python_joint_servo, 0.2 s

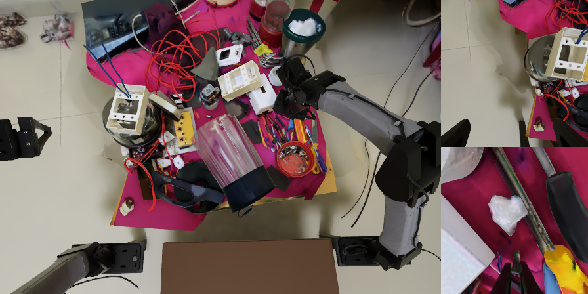R joints 29 132 108 -52 8 52, 448 -170 24, 25 0 -97, -40 -91 -10, 12. L joints 13 76 99 -83 6 11, 276 442 315, 50 3 -87, 2 -100 -2, 92. Camera 113 63 730, 29 -2 -96, -3 -100 1
right.servo_j([0.499, 2.310, 1.882, -0.907, 0.132, 0.900])
right.gripper.move(0.012)
left.servo_j([0.232, 1.326, 1.733, -1.449, 0.099, 0.192])
left.gripper.move(0.092)

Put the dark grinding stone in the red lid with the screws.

right.servo_j([0.509, 2.155, 1.898, -1.031, 0.136, 0.913])
right.gripper.move(0.005)
